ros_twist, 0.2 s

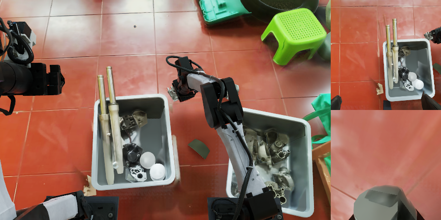R 532 -63 55, 25 15 -96, -86 -42 -29, 47. L 278 296 561, 49 -1 -87, 2 -100 2, 92. Camera -26 4 1056, 43 0 -90, 1 -100 1

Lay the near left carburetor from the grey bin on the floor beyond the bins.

right_twist: {linear: {x: 0.026, y: 0.017, z: -0.039}, angular: {x: 0.00, y: 0.02, z: -0.05}}
right_gripper: {position: 0.001}
left_twist: {linear: {x: 0.000, y: 0.000, z: 0.000}, angular: {x: 0.00, y: 0.00, z: 0.00}}
left_gripper: {position: 0.092}
